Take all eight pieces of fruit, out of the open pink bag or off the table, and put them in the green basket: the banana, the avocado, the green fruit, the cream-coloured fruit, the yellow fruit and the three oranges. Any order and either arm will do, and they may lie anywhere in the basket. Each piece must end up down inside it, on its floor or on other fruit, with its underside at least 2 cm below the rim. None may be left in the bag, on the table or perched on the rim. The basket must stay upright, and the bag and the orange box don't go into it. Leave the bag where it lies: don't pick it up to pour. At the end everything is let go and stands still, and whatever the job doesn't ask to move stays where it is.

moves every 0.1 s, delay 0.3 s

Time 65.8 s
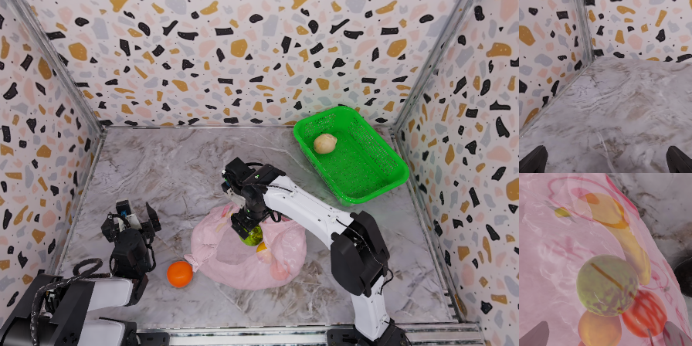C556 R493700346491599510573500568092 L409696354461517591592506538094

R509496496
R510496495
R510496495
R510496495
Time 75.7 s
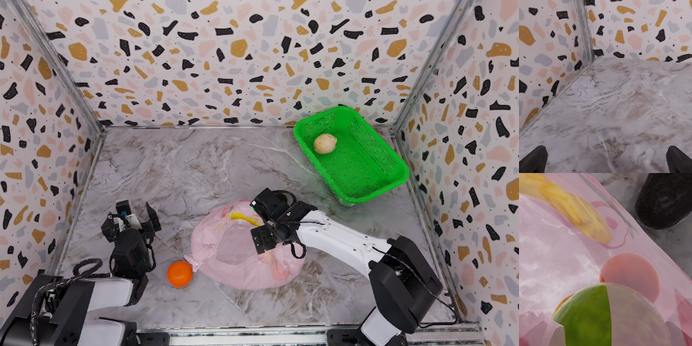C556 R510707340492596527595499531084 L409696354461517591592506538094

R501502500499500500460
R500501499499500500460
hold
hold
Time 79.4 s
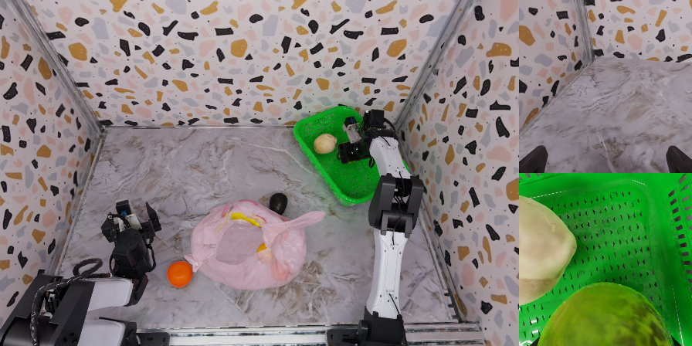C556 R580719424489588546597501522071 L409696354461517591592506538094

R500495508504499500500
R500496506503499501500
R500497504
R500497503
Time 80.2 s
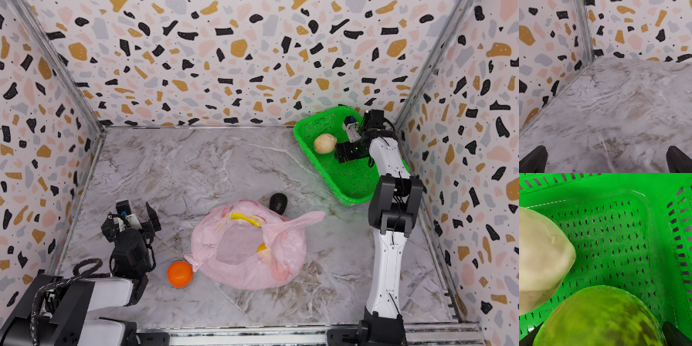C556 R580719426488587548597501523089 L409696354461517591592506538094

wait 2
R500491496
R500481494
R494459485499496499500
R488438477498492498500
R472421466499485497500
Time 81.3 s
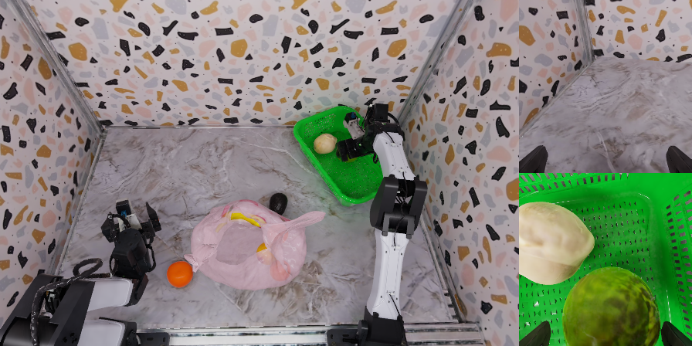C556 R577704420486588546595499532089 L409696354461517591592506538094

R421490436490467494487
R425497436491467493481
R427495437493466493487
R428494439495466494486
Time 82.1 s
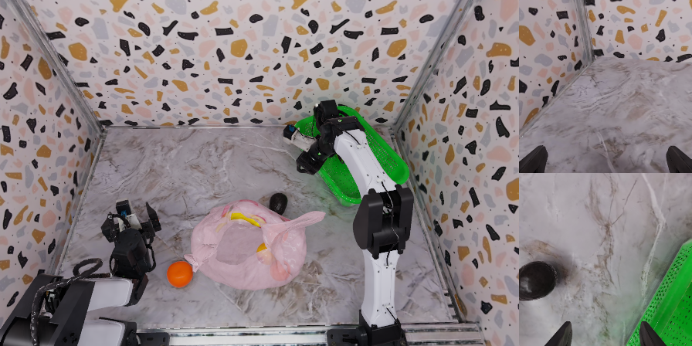C556 R530692391472593525557496582053 L409696354461517591592506538094

R438513442495474494500
R448517450495479494500
R458522456495484494500
R472527467495489493500
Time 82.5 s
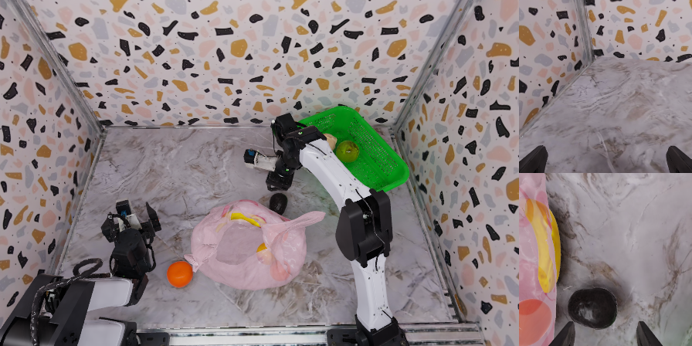C556 R502695373469594512523496597050 L409696354461517591592506538094

R480527474495493494500
R490523483497496495500
R495520487498498496500
R500515491498500496500
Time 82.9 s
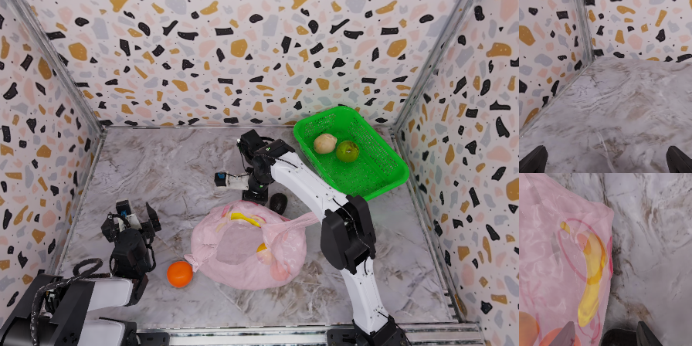C556 R488699363469595505508498600050 L409696354461517591592506538094

R500510492498500496500
R501508492498500496500
R502507491498500496500
R502505491498500496500
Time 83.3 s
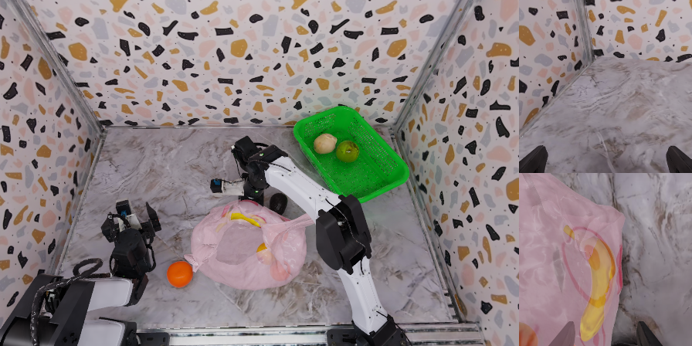C556 R486703362470595503506498600050 L409696354461517591592506538094

R502505491498500496500
R502504491498500497500
R503504493498501497500
R504504495498501498500
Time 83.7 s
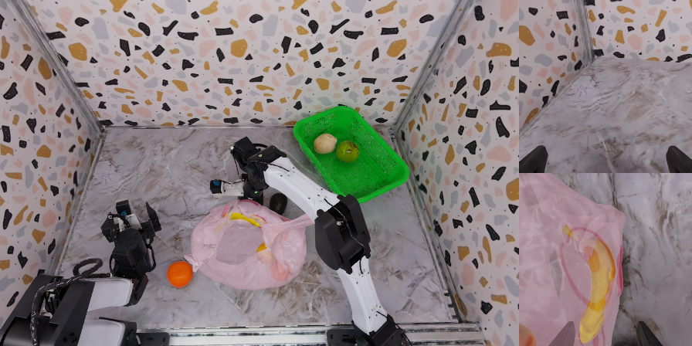C556 R486704361471596503505498600050 L409696354461517591592506538094

R504501497
R502500498
R501499499
R501498500
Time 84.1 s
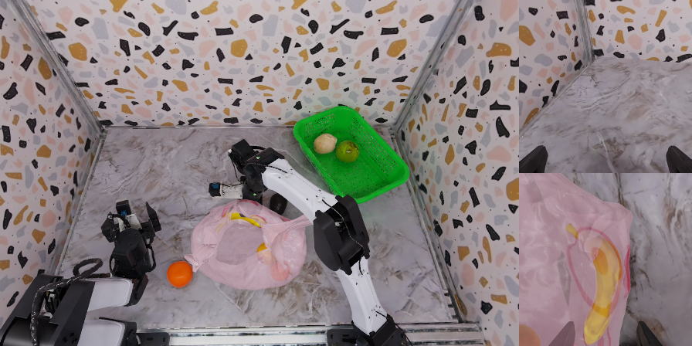C556 R486705360473596502506499600050 L409696354461517591592506538094

R500498500
R500497500
R500496501
R499496501
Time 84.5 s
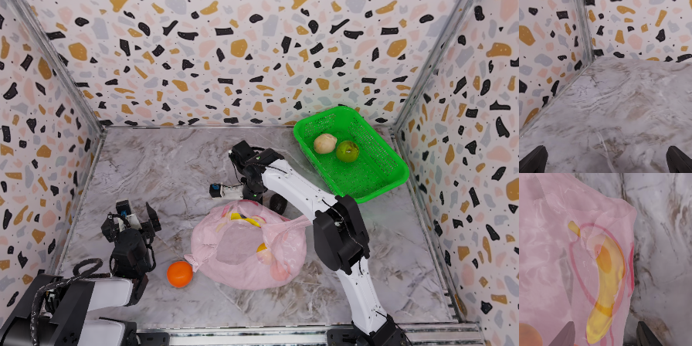C556 R487706359474597501506500600050 L409696354461517591592506538094

R499496501
R499496501
R500497501
R499497501
R499497501
R499497501
R499497501
R499497501
R496507501
R492518501
R488533502
R484546501
R484549501
R485551501
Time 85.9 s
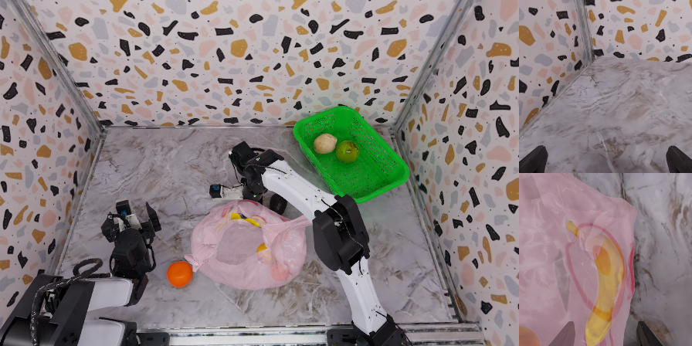C556 R486708359473596502506499600050 L409696354461517591592506538094

R490544502
R491536502
R494527502
R496523500
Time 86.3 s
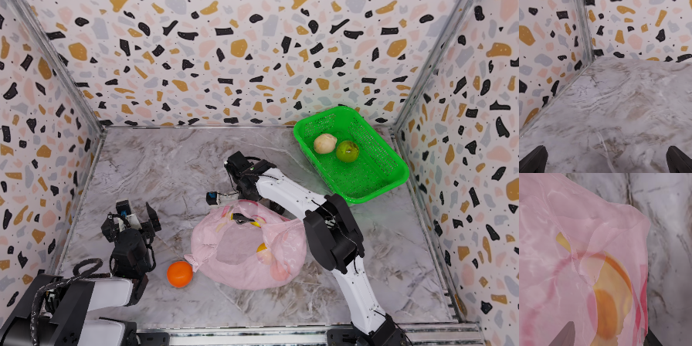C556 R482717359472596502505499600050 L409696354461517591592506538094

R498521498
R500521497498500497500
R500521496497500497500
R500521496497500497500
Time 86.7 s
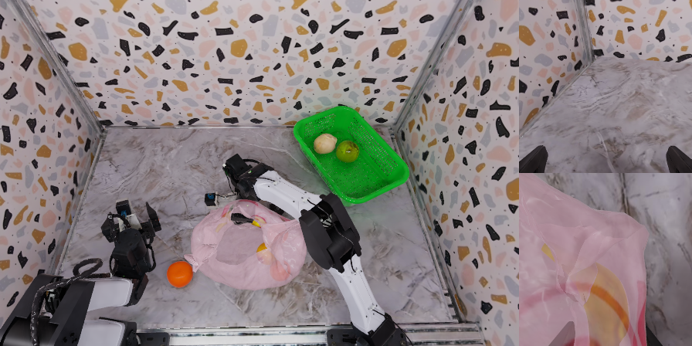C556 R481719361471596504506497600050 L409696354461517591592506538094

R501518497498500497500
R501510498
R501504500
R501503500
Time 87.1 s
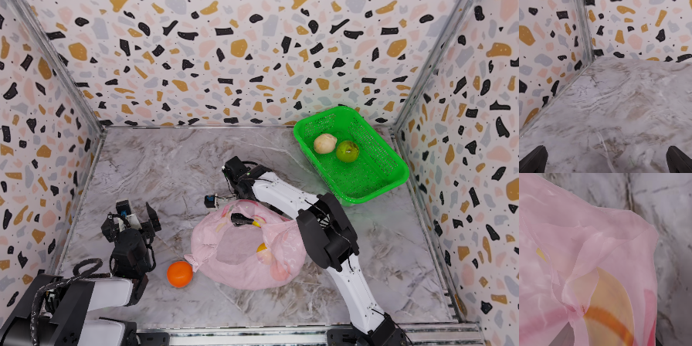C556 R480723360472596502506499600050 L409696354461517591592506538094

R501503500
R501503500
R501503500
R501502500
R501502500500500500460
R501502500500500500460
R502503499499499499468
R502503500499500499474
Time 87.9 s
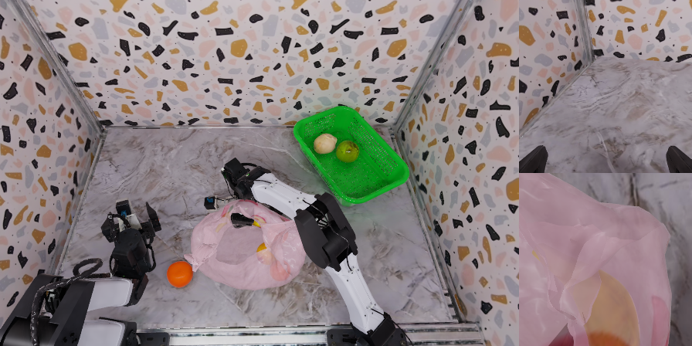C556 R480724360473596502506499600041 L409696354461517591592506538094

R502502500499500499474
R502502500499500499474
R502502500
R502502500
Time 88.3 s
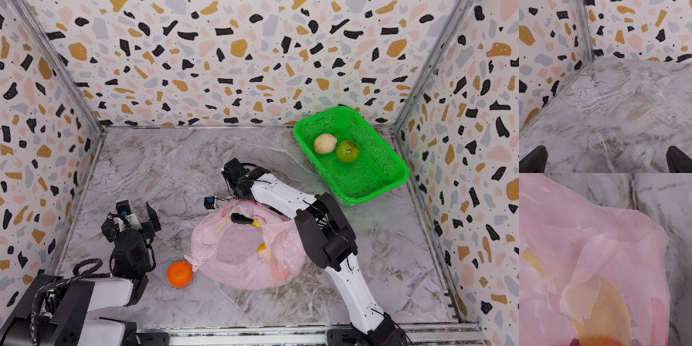C556 R480724360472596503506499600026 L409696354461517591592506538094

R502502499
R502502499
R502502499
R502502499
R502502499
R501502499
R504488499
R506473498
R516451500499503499490
R523430503500506500490
R538415513502512502490
R551402521504517504490
R563404527505521505490
R569414528505523504490
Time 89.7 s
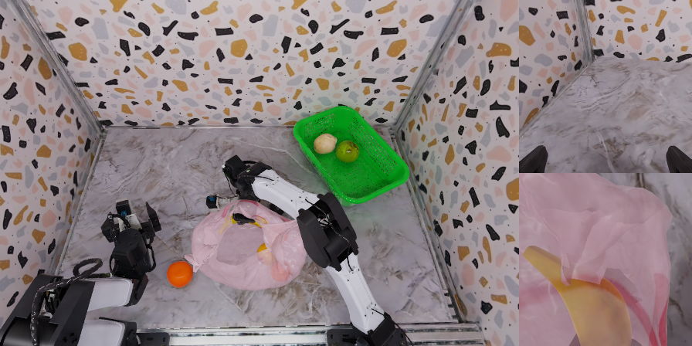C556 R485719359478597499508503600026 L409696354461517591592506538094

R574431527503524503490
R575441525502524502490
R576449526503525502490
R577452527504526503490
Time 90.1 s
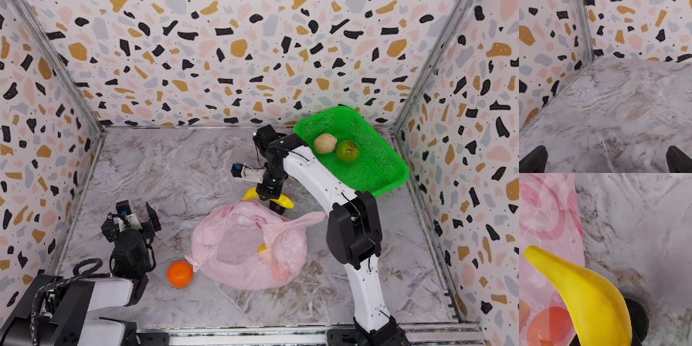C556 R504698370477597507530501595026 L409696354461517591592506538094

R577462528504527503490
R577470530504527502490
R575486532503526502490
R573502532501525501490
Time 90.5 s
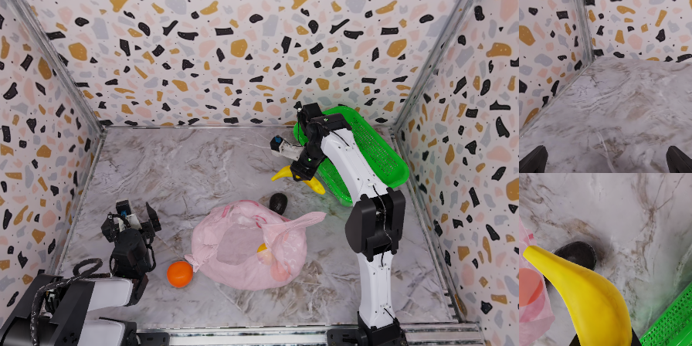C556 R530689382480597513555500583026 L409696354461517591592506538094

R566521530500523501490
R560531529502522501490
R543541526504520501490
R529549526506518501490
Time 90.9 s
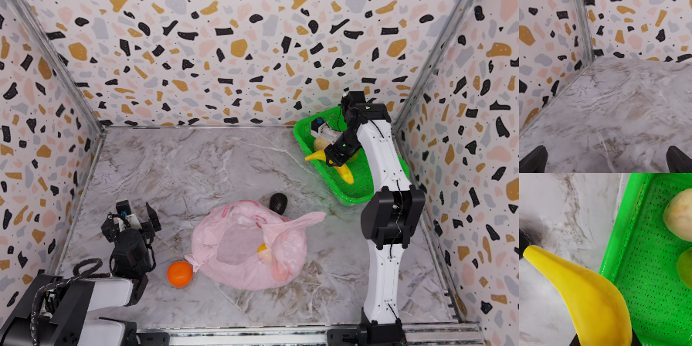C556 R557689394485597519577500564026 L409696354461517591592506538094

R515547525508514501490
R506540526510511501490
R502524525511507501490
R501513525511504500490
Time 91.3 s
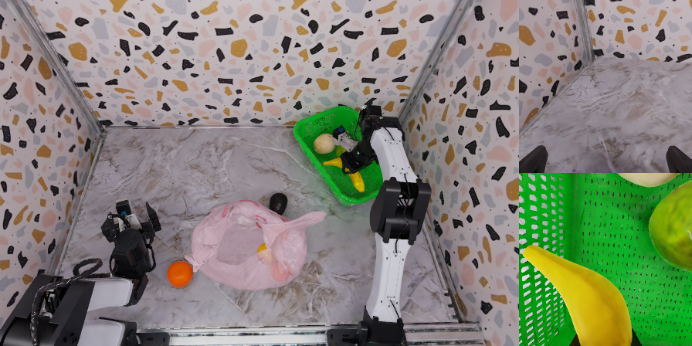C556 R572709397489598515588502547026 L409696354461517591592506538094

R501504523510503500490
R500501518509502501490
R499496513507501501490
R499494510506501501490
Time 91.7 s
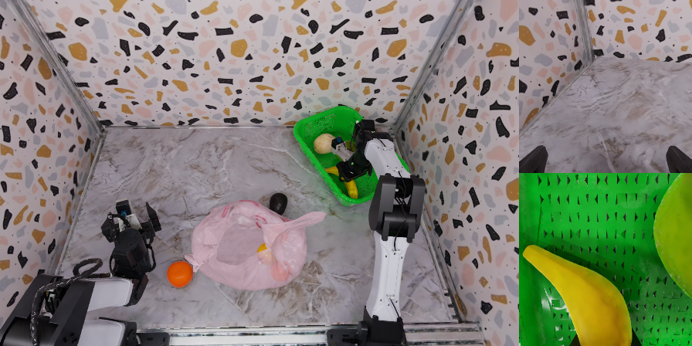C556 R573722400491598518591501541026 L409696354461517591592506538094

R499494509505501501519
R499494508505501501519
R499494507504501501517
R499494506504500501500
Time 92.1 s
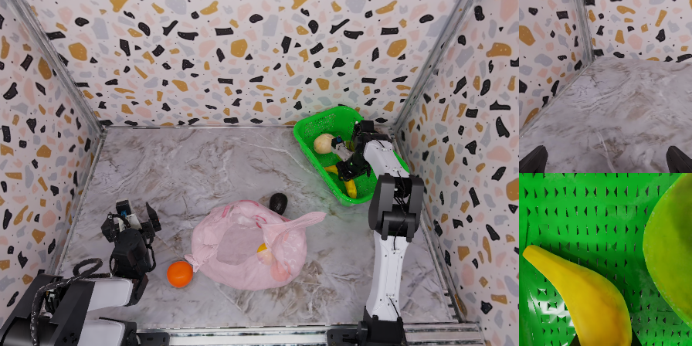C556 R573724402491597521591500540028 L409696354461517591592506538094

R499494504503500501500
R499494503
R499494502
R499494502
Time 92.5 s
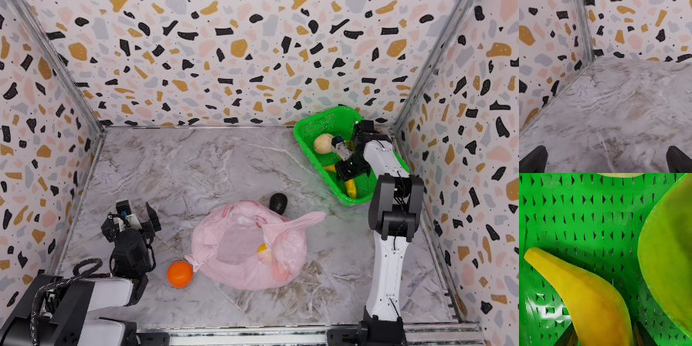C556 R573724404491597523592499540044 L409696354461517591592506538094

R499494502
R499494502
R499494502
R499494502
R499494502
R499494502
R499480501
R499465499
R497442492
R495419486
R489400475504499501500
R482390465505499501500
